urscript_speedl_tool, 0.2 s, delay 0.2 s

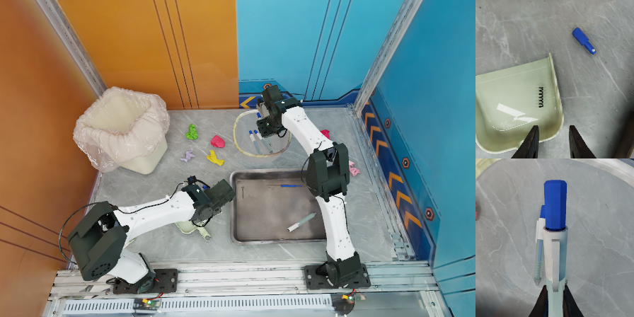R 95 794 644, -16 91 37, 92 1 39, 14. L -140 842 337, -15 92 37, 91 -2 42, 30. Camera 912, -2 84 55, 100 2 0

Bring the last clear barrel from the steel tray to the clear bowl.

speedl(in_tool([-0.012, 0.001, 0.057, 0.00, 0.00, 0.00]), a=5) # right
rq_move(255) # right
speedl(in_tool([-0.011, -0.002, 0.019, 0.00, 0.03, 0.02]), a=5) # left
rq_move(171) # left
